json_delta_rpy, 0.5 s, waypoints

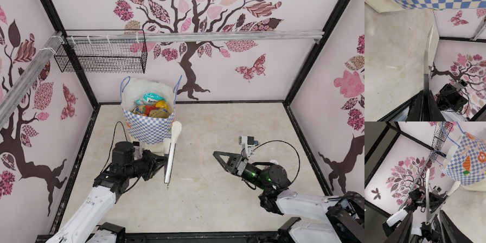R 232 -59 268, 44 86 25, 50 -1 -86, 45. L 259 133 190, 50 -75 -44, 26 -35 90, 8. Camera -132 64 881, 64 0 -77, -2 -100 -1

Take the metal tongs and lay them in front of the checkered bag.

{"right": {"position": {"x": -3.3, "y": -3.0, "z": -10.9}, "rotation": {"roll": -0.4, "pitch": 2.3, "yaw": 0.6}, "grip": 0.49}, "left": {"position": {"x": -19.9, "y": 67.5, "z": -23.3}, "rotation": {"roll": 17.1, "pitch": -1.8, "yaw": -6.2}, "grip": 0.00}}
